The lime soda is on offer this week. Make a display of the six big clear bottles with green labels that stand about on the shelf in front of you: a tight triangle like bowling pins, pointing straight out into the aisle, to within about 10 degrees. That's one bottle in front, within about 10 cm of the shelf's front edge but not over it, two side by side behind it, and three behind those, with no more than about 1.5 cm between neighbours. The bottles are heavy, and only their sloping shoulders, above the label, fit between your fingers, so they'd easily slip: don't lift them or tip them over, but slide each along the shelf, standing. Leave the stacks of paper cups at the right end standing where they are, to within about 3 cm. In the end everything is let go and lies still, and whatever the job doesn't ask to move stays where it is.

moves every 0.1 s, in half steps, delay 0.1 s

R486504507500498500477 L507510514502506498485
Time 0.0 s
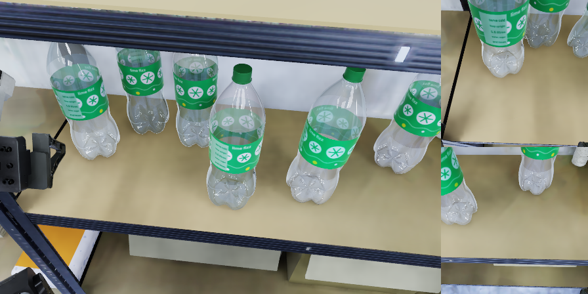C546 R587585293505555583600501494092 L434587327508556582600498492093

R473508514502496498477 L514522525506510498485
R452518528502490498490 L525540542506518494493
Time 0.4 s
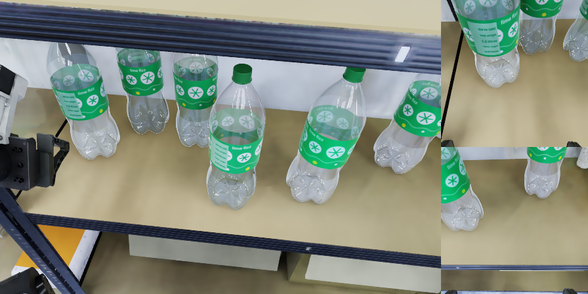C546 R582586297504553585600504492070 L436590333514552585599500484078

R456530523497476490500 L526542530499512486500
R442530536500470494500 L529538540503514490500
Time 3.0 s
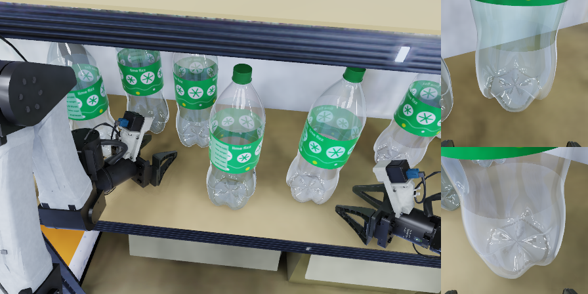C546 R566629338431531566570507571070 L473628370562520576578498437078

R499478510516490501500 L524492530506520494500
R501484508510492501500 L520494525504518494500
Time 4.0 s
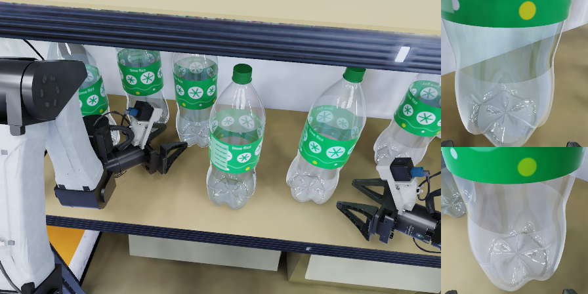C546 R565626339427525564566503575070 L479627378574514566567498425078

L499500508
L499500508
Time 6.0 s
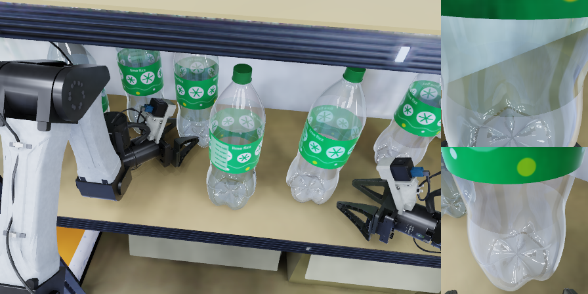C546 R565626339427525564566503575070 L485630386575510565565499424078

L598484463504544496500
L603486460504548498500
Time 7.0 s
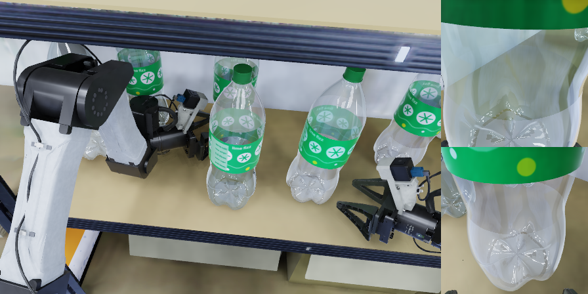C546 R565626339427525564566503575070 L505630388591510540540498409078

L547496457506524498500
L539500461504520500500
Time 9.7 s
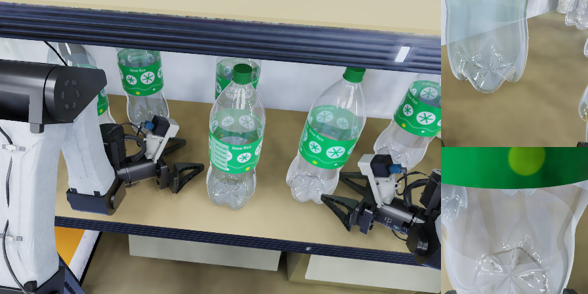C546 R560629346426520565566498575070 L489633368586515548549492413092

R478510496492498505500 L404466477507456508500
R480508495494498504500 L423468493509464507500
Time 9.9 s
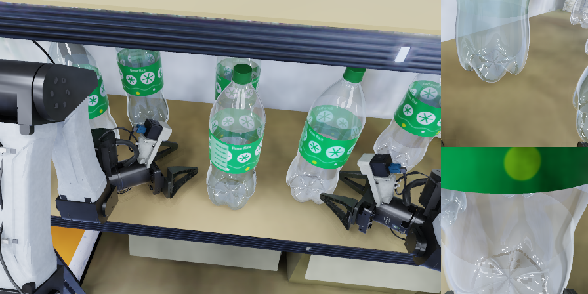C546 R560629346426520565566498576070 L484632364583517553555491417092

R473504492496496504500 L421470494509462507500
R469498486496492504500 L411466490507460510500
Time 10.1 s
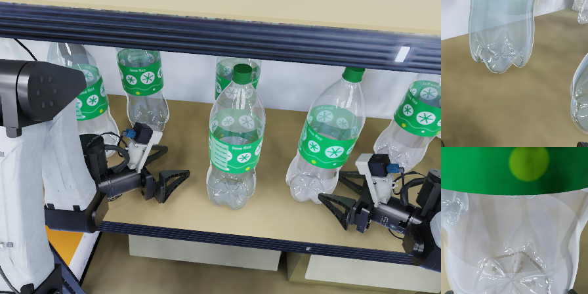C546 R559629346426519564565498576070 L480631361579519558560492420092

R463494481496488504500 L398466481505454510500
R461496483496490502500 L391464488507452512500
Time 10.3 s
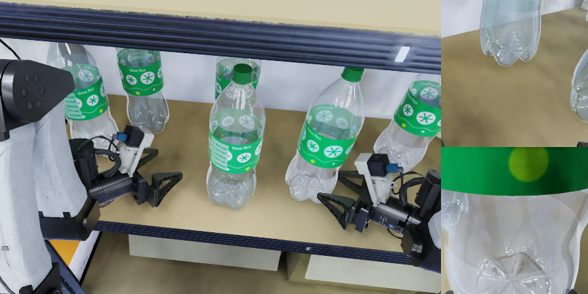C546 R558629346426519564565498576070 L475630358575520563566492425092

R457496485496492502500 L389470490505452510500
R457496485496492502500 L393472496505454510500
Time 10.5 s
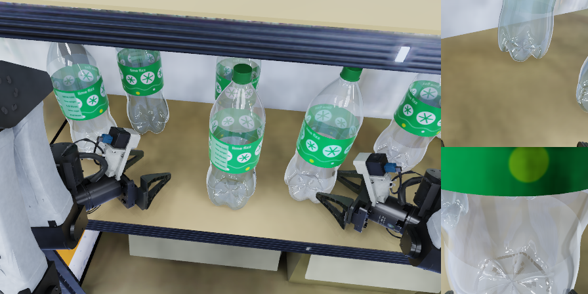C546 R558629347426519564565498576070 L468628355568522570572492432092

R455496487496494502500 L392472504505454510500
R455496489496494502500 L388474510505452510500
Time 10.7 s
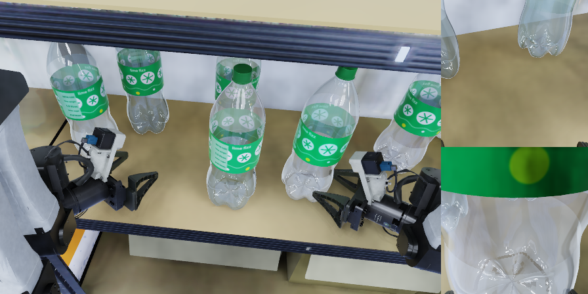C546 R556629347426519565566498575070 L462627354561524575579492439092

R455496491496494502500 L395474512507456510500
R454494495498496502500 L395480516507454508500
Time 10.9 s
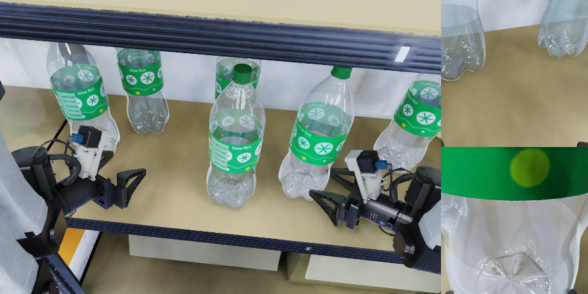C546 R554629348427520565566498575070 L455625355554525581584493446092

R448492502 L391482522507452508500
R450492502500496504500 L397486521504454506500
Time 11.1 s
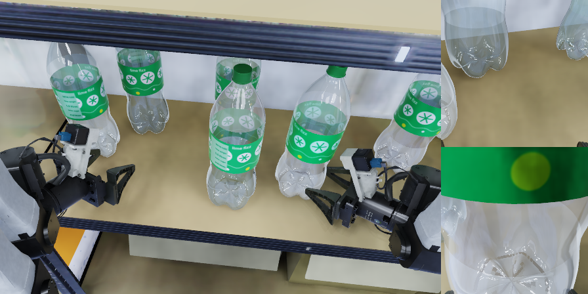C546 R552629349428520566567498574070 L449624356546525585588494454092

R450492504500496504500 L400482537506458506500
R450492506500494504500 L402478555506460506500
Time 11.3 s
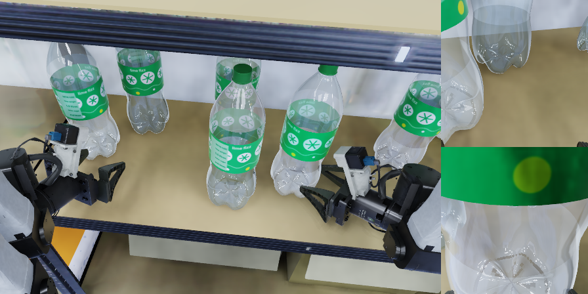C546 R550629350429520567568497573070 L443625357539525588592495461092

R449492510500494504500 L397476572506458506500
R456492505502492504500 L416482552504464504500
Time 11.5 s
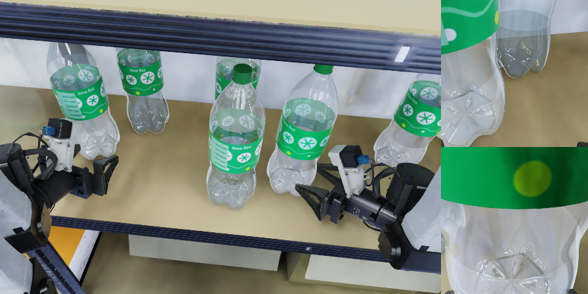C546 R548629351429520568569497573070 L439624361534525591594496466092

R449492510502490506500 L434486529502472502500
R441492514502488506500 L449490512502478502500
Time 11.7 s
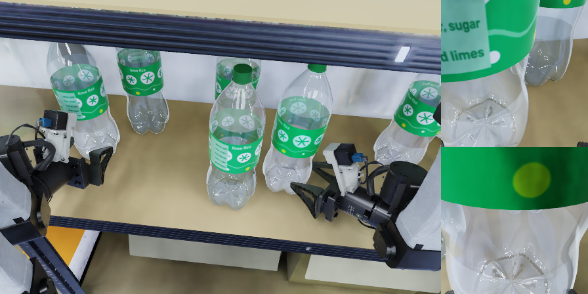C546 R546628352429519568569497573070 L436623364529525592596497471092

R431492521505484508500 L453488511504480502500
R427492521505480508500 L455484511504482504500
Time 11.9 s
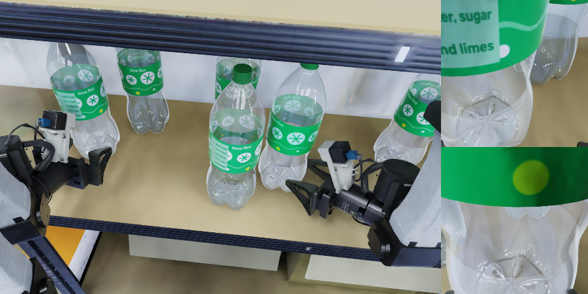C546 R543628354428518567568497573070 L435624364528526592596496472092

R431494519505478508500 L457484511504482504500
R437494517505478508500 L467484508504486504500
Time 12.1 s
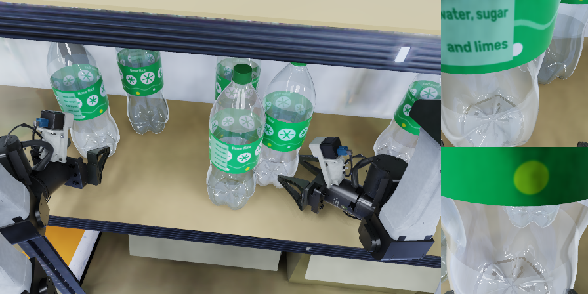C546 R539628357426516565565497576070 L433624365525526593597497475092

R447494510502478506500 L480484505504490502500
R450496506502478506500 L488488505504494502500
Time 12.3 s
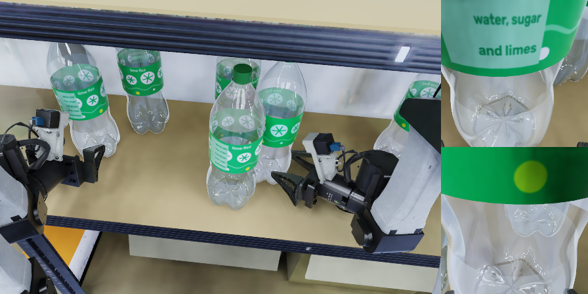C546 R536628359423514563563497578070 L430623365522525594598497478092

R454498503502480506500 L494492502
R456498501502480506500 L498496500
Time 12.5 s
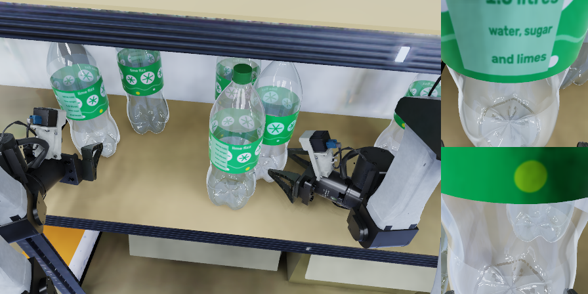C546 R534628360422513561561497579070 L430623366520525595598498480092

R456498501500480504500 L500496500
R458498499500480504500 L500496500
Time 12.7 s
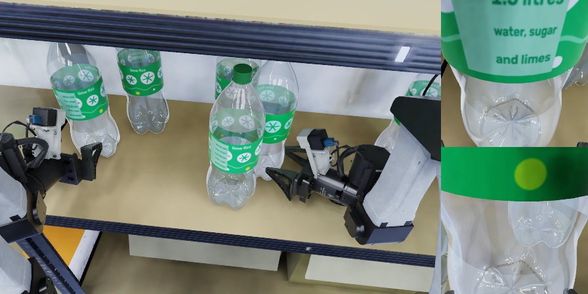C546 R533628362420511559559496581070 L429622366520525595598498480092

R458498499500480504500
R458500499500480506500
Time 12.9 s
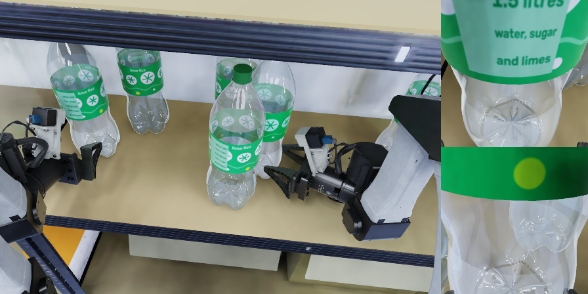C546 R532628363419511557557497582070 L429622366520525595598498480092

R464500495500482504500
R467500490500486502500
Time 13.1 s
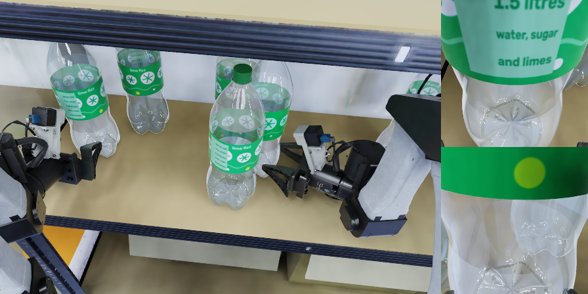C546 R531628364417509555555497583070 L429622366519525595598498480092

R471500488498488502500
R471500486498488502500
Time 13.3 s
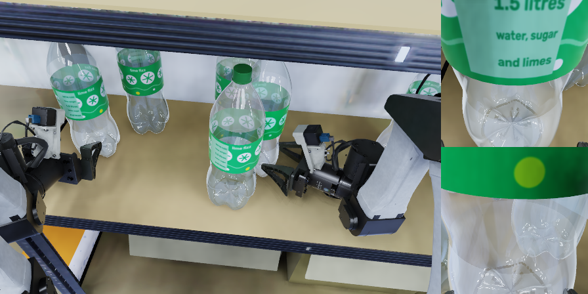C546 R531628364417509554554496584070 L429622366519524595598498480092

R471500486498488502500
R471500486498488502500
R471500486498488502500
R471500486498488502500
R471500486498488502500 L505498516508502497500
R471500486498488502500 L506496530512502497500
R471500486498488502500 L510512533507502491500
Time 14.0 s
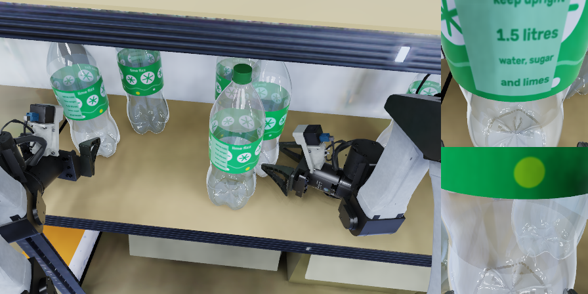C546 R531628364417509554554497584070 L428619368519519596598502481092

R471500486498488502500 L512522527499500490500
R471500486498488502500 L514524523497500492500
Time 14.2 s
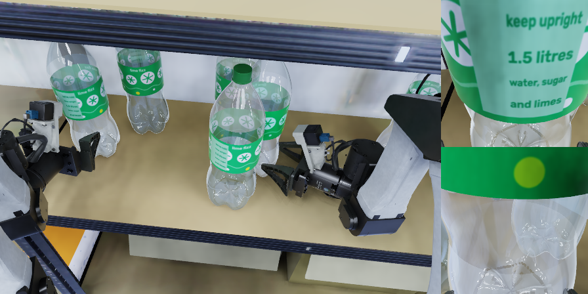C546 R531628364417509554554497584070 L428618370520514597598501480092

R471500486498488502500 L511520519496498494500
R471500486498488502500 L509522519496498494500
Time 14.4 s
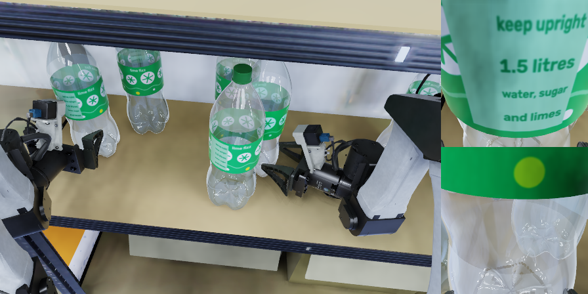C546 R531628364417509554554497584070 L429619372521513597598501479092

R471500486498488502500 L509520519498498494500
R471500486498488502500 L507522520498498494500
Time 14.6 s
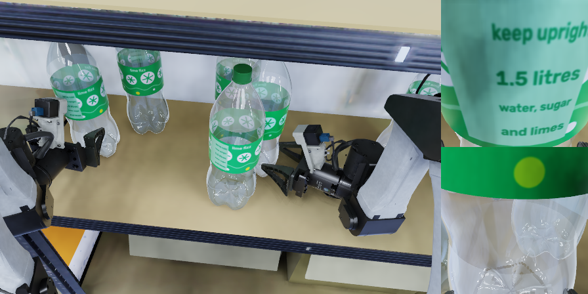C546 R531628364417509554554497584070 L430618374521512597598501479092

R471500486498488502500 L507522514496498494500
R471500486498488502500 L507522508494498496500
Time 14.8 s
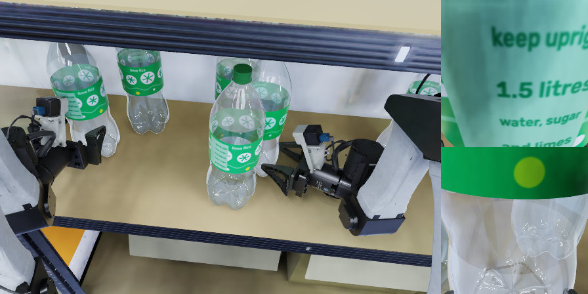C546 R531628364417509554554497584070 L430618375521510597598500479092

R471500486498488502500 L506520504494500496500
R471500486498488502500 L508520503494500496500
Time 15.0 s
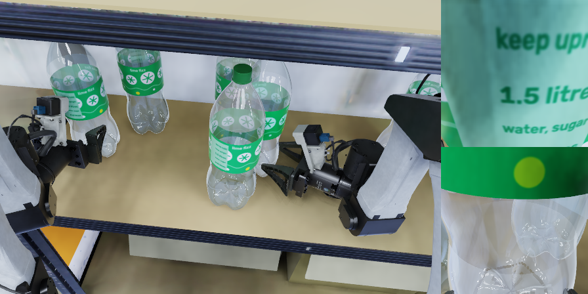C546 R531628364417509554554497584070 L430618376520510597598500479092

R471500486498488502500 L508522503494500496500
R471500486498488502500 L506522502492500497500
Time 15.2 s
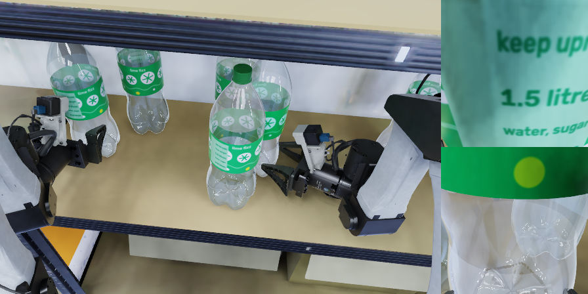C546 R531628364417509554554497584070 L430619376521510597598500479092

R471500486498488502500 L504516502494498498500
R471500486498488502500 L502510500
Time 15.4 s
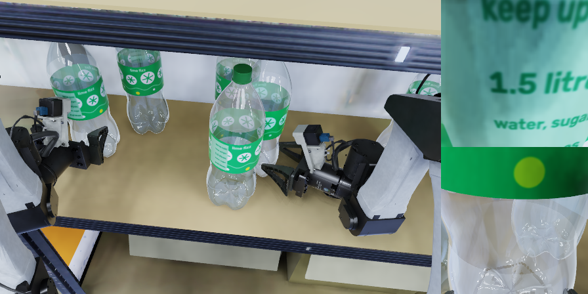C546 R531628364417509554554497584070 L430620376521512597598499479092

R471500486498488502500 L502508500
R471500486498488502500 L500506500
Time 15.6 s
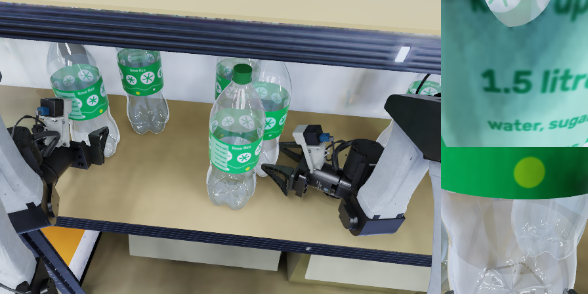C546 R531628364417509554554497584070 L430620376520512597598499480092

R471500486498488502500
R471500486498488502500
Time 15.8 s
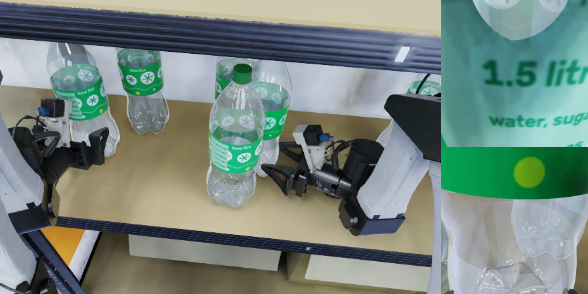C546 R531628364417509554554497584070 L430621376520513597598498480092

R471500486498488502500
R471500486498488502500
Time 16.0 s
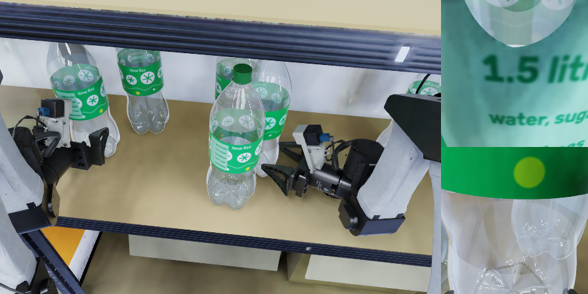C546 R531628364417509554554497584070 L430621376520513597598498480092

R489500491498494500507 L500498500500500500494
R508502497498502500507 L500498500500500500494
R523502486496502498500 L500496500502500500487
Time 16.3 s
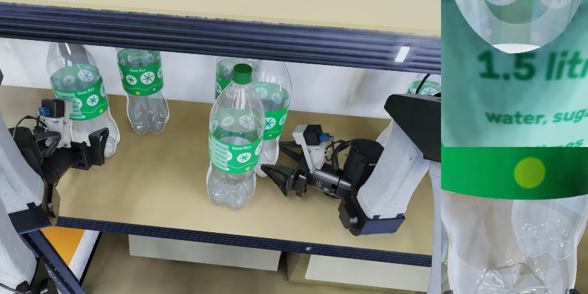C546 R531628364417509554554497584075 L431621376520513597598498480088

R538502475492504497500 L498496500502498500487
R555500456490508495500 L512500495500506500487
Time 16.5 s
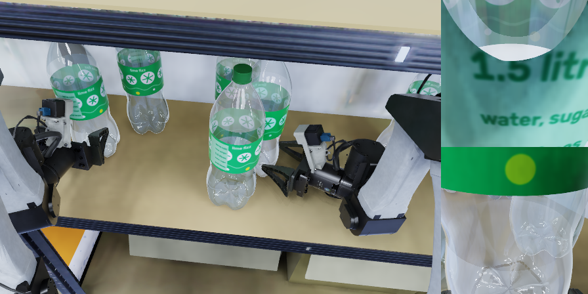C546 R533629364417511555556498583076 L431621376520513597598498480086

R560488442496508494500 L525504490498514498487
R552480442502506496500 L533506488498518496494
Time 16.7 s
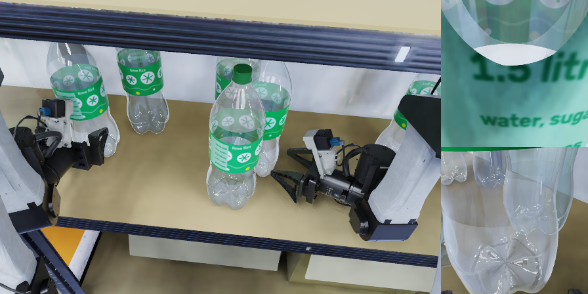C546 R538630361420514558559502581076 L431621376520513597598498480085

R550486438502508496500 L543508483498524496494
R551488432502510494500 L555510480496528494494
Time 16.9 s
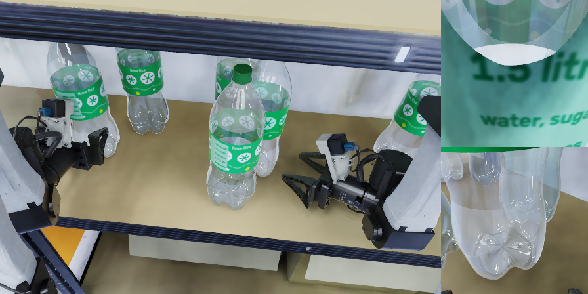C546 R544630357423516561562502578076 L431621376520513597598498480085

R555486430502512494500 L566512475494534494504
R536482447506508494500 L566512475494536494500
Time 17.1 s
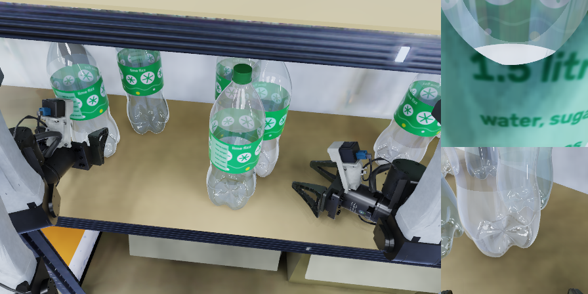C546 R549630352426518565566503575076 L431621376520513597598498480085

R534484447506508494500 L576512470493540492500
R542486443506512494500 L586512466493546492500
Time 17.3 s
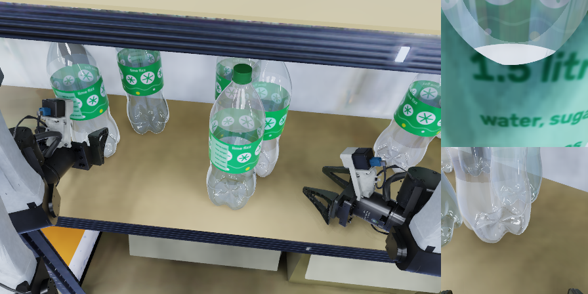C546 R553630349429519568570503572076 L431621376520513597598498480085

R555484434506516494500 L595514461493550492500
R536486449506510496500 L595514459493550492500
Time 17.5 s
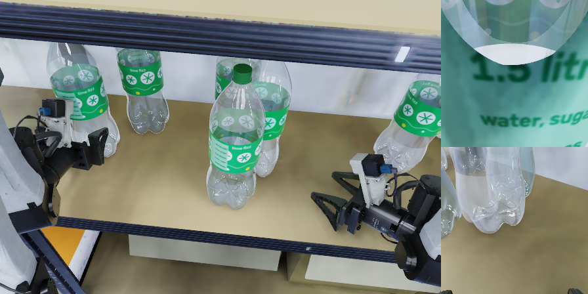C546 R558629345433520572574502568076 L431621376520513597598498480085

R540486467508506497500 L603514454493556492500
R553488480508506501500 L611514452493560492500
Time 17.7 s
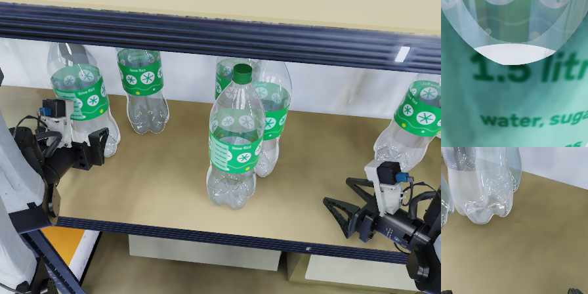C546 R563629342438520576577501563076 L431621376521513597598498479085

R569488483506508504500 L617512447493562492500
R539492483 L611512448493558492500
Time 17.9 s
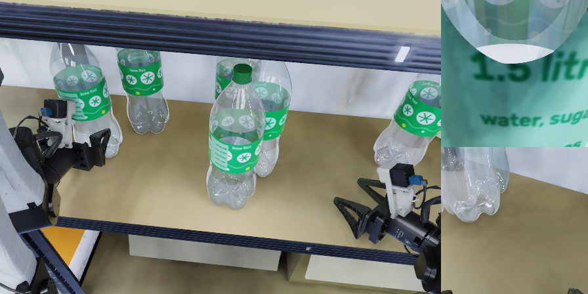C546 R569628342442519579581501559076 L433621376524513596597498476085

R536486499510496501500 L613510448495558492500
R547482513512496501500 L615508448495560492500
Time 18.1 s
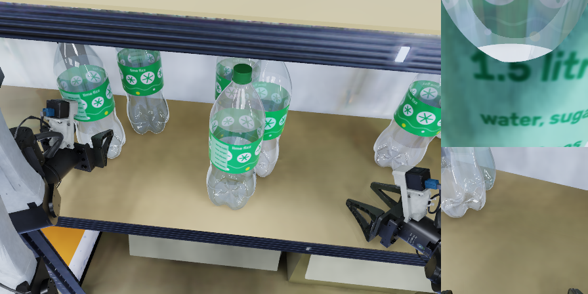C546 R574629341444518581583503556076 L435621375528513595596498472085

R564486519510500503500 L616508445495562492500
R541492509506496504500 L608508446495558492500
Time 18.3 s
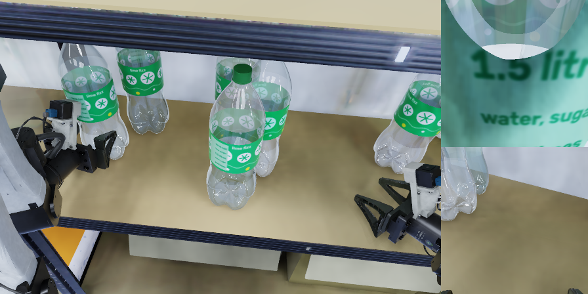C546 R580627344446516582584501555076 L437621375531513594595498469085

R539498507504496506500 L608508444495558492500
R547498513504498506500 L608506444495558492500
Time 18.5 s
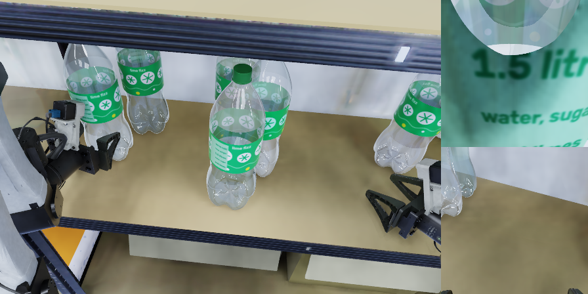C546 R585627345447514584584501554076 L439621374535513593594498465085

R564498519504502506500 L610506442495558492500
R541496511 L604506442495556492500
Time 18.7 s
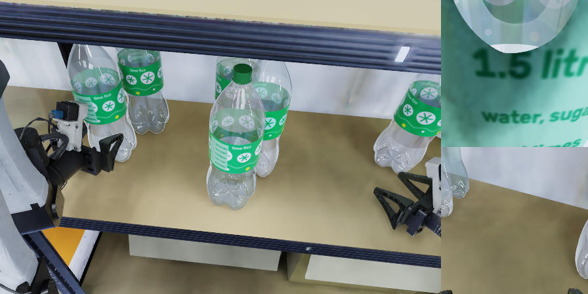C546 R591627347448512585585500552076 L441621373538513591592498462085

R541498513502502506500 L604506442495556492500
R547500519501506508500 L604504442495558492500
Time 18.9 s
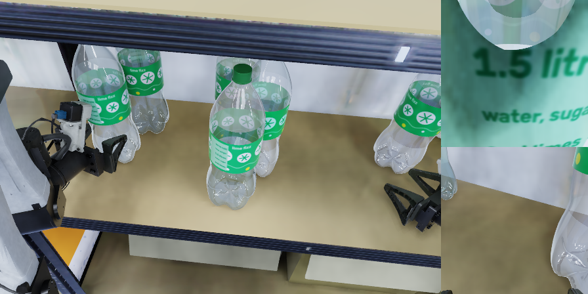C546 R596626349450511586586499550076 L444621373542513590591498458085

R564500527501510508500 L606504440495558492500
R545498519501508508500 L600504443495556492500
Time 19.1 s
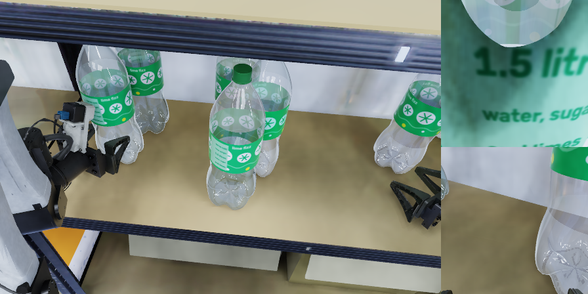C546 R601626351452510587588499548076 L445621372544513589590498456085

R544500527501506508500 L604504440495556492500
R551504534499504510500 L604504440495558492500
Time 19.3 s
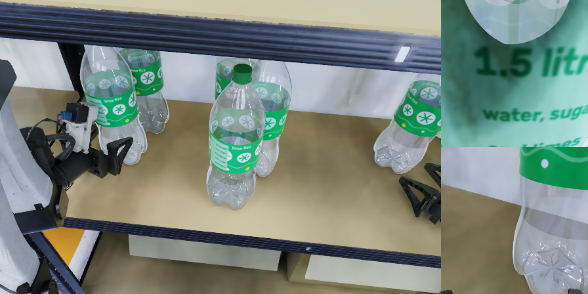C546 R606626353454508589589499546076 L447621372547512587588498453085

R563502546501506510500 L606502440495558492500
R546502531501504508500 L598502443495554492500
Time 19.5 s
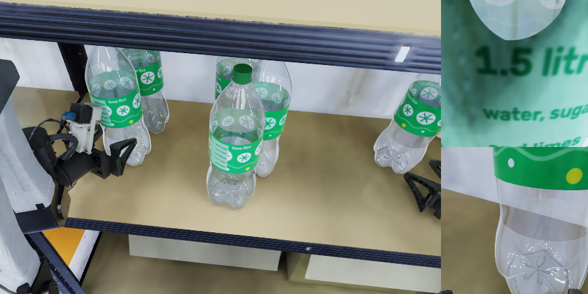C546 R611626357455507589589499545076 L450621371550512585586498449085

R519504513497502508500 L602502441496558494500
R502504502496502506500 L608500440496562494500
